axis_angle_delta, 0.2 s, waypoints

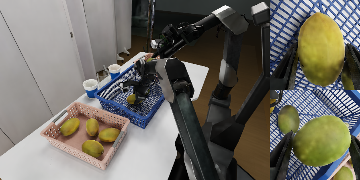R 394 -124 178, 65 30 -70, 59 -78 21, 68. L 415 36 34, 41 -1 -91, 56 -79 26, 63. Camera 117 553 561, 39 -68 -62, -87 -50 0

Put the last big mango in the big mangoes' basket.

right position: 0.0 0.0 0.0; gripper: 5.6
left position: 0.0 0.0 -0.1; rotation: -0.31 0.90 -0.32 0.1; gripper: 4.9
